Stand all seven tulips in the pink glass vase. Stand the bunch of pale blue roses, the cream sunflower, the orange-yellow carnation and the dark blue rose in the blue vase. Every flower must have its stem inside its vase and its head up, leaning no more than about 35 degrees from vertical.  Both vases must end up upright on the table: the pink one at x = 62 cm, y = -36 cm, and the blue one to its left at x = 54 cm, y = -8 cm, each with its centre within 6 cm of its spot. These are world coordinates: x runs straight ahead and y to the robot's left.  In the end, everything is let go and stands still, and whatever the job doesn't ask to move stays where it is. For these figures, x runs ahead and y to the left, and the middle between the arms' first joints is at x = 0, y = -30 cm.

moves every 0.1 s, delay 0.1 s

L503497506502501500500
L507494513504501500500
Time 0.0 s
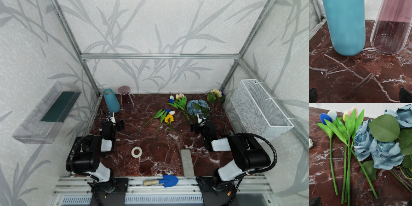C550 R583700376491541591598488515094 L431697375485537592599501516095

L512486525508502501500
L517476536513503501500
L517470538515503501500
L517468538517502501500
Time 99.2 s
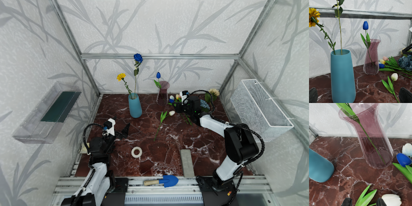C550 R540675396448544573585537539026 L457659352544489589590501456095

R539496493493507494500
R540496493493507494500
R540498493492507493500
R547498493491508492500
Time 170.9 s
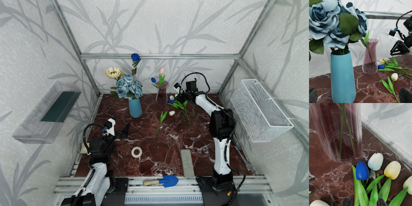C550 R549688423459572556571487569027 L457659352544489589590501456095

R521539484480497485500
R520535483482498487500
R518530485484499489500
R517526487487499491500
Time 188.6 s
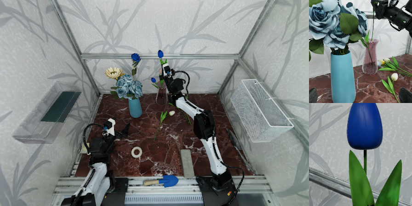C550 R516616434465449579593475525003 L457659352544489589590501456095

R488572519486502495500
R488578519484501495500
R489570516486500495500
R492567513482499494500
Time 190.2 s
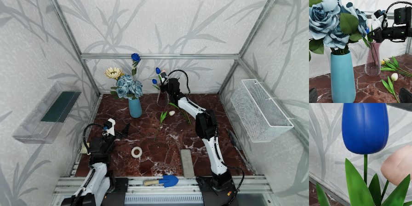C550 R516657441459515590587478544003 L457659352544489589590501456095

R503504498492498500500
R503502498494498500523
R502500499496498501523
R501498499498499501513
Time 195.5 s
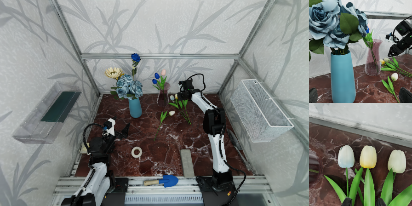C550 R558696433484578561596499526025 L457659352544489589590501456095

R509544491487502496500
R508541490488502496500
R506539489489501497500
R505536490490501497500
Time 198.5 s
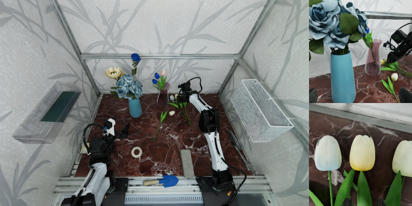C550 R560710436488584554597498524025 L457659352544489589590501456095

R499523502497499499500
R499526500496499499500
R500529498495499499500
R500528497495499499500
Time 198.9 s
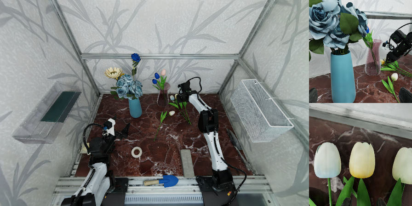C550 R559711438488583555597498524025 L457659352544489589590501456095

R500525497495499499495
R500522496495499499495
R500520495495499499494
R501521494495499499494
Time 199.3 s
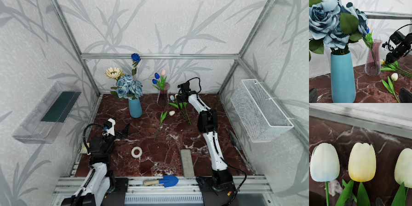C550 R559712439488583555597498524021 L457659352544489589590501456095

R501521493495499499494
R501522493495499499494
R501520494495499499494
R501517494496500499495
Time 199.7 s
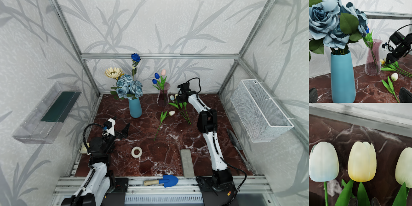C550 R559714439488583554597498524012 L457659352544489589590501456095

R501510496497500499495
R501508496498500499495
R501508497
R501508496
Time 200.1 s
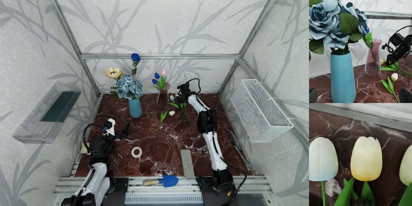C550 R559715438488584553597499525000 L457659352544489589590501456095

R501508496
R501507496
R501507496
R501507497
R501507496
R501507496
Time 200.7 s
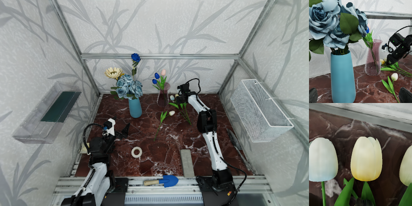C550 R559715439488584553597499525000 L457659352544489589590501456095

R501507496
R501507496
R501507496
R501507495
R501507496
R501507495
R501507495
R501507495
R501507495
R501506495497500499507
R501506495497500499507
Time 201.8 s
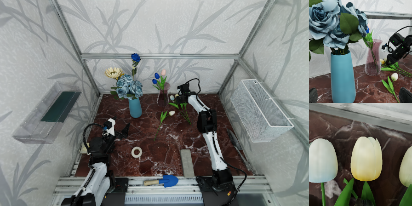C550 R559715439488583554597499525000 L457659352544489589590501456095

R501506495497500499514
R501506495497500499511
R501506496497500499506
hold
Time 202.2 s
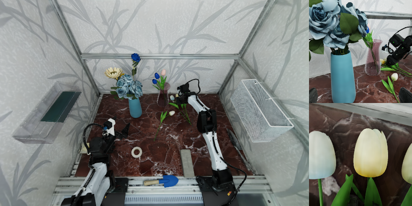C550 R559717437489585551597498525014 L457659352544489589590501456095

R499497502
R499496502
R499497502501500501507
R499498502501500501507
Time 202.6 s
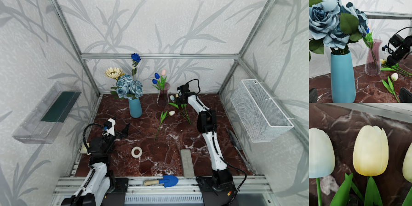C550 R560718437489585551597498524015 L457659352544489589590501456095

R499499501501500501505
R497499501
R497500501
R498500501
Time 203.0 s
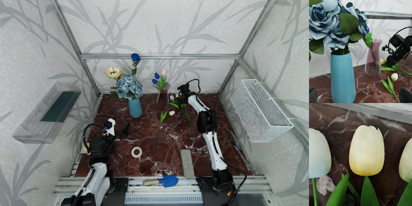C550 R560718437490585551597497524021 L457659352544489589590501456095

R498500501
R498500501
R498500501
R498500501
R498500501
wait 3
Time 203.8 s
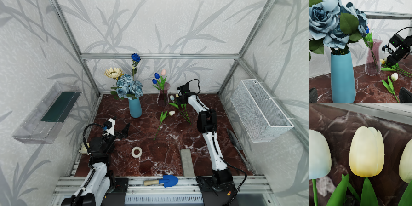C550 R560717438490585552597497524021 L457659352544489589590501456095

hold
hold
hold
hold
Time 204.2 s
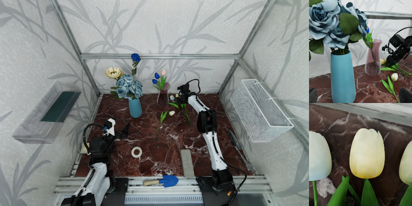C550 R560717438489585552597497524021 L457659352544489589590501456095

R499500499500500501495
R499500499500500501495
R500500498499500500494
R501500498499500499494
R502500498499500499494
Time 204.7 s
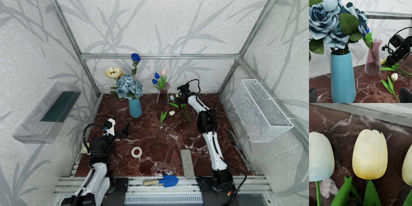C550 R559718438488584552597499525014 L457659352543489589590501456095

R502500499499501499495
R503500499499501499495
R503500499499501499495
R504499500500501499495
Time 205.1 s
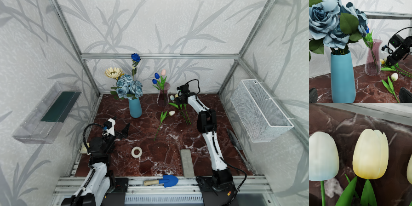C550 R558718438487584552597500526004 L457659352543489589590501456095

R504499501
R504499501
R504499501
R504499501500501499507
R504499501
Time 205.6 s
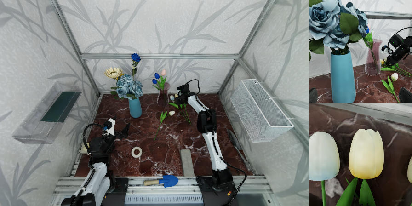C550 R558718438487584552597499526002 L457659352543489589590501456095

R503499501
R501499501
R501499502
R500499501
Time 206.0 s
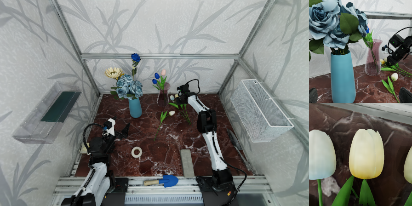C550 R559718437488585552597498525002 L457659352543489589590501456095

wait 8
R498495499
R499490499
R498475496504499502500
R497460494507499503500
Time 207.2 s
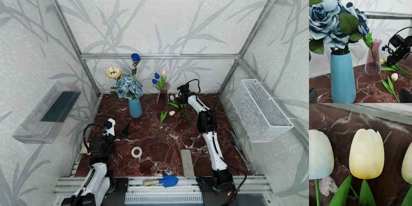C550 R560718437489585552597498525003 L457659352543489589590501456095

R495440491513499507500
R491421494519498510500
R488422506522498510500
R486424521523499509500
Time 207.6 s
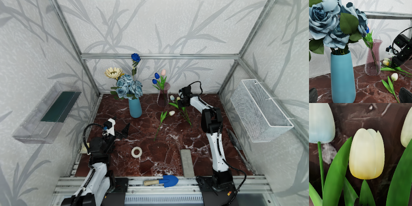C550 R562716428488587548597500524003 L457659352543489589590501456095

R486433528522499508500
R485424518524498510500
R486429515521498509500
R487430515520498508500
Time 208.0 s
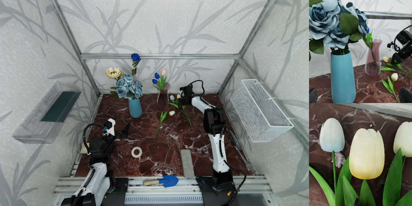C550 R561710428484582555597502524003 L457659352543489589590501456095

R487431522520499507500
R485418516525498510500
R486424513523498510500
R487425514522498509500
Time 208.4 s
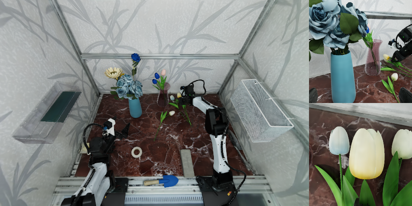C550 R560705428482579559597504525003 L457659352543489589590501456095

R487429520521498508500
R486417514524498510500
R487424511522498509500
R488425511521498508500
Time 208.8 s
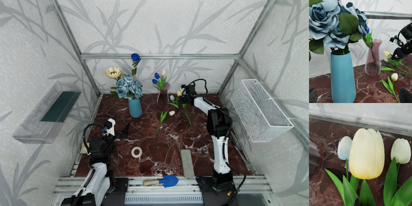C550 R559699428479574564597506525003 L457659352543489589590501456095

R488430516520498507500
R486417511524498510500
R487423509522498510500
R488425509521498509500
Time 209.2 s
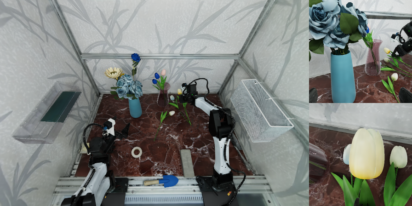C550 R559694428476570568596508526003 L457659352543489589590501456095

R488429513520498507500
R487416509524498510500
R488421508522498509500
R489427507520498508500
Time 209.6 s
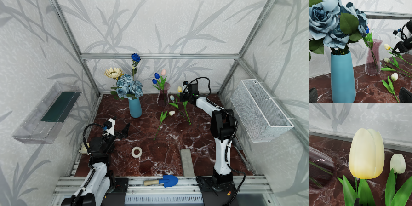C550 R558686428473563573596511526003 L457659352543489589590501456095

R488419506523498510500
R486412502525497512500
R488421501523498511500
R487407500526498513500
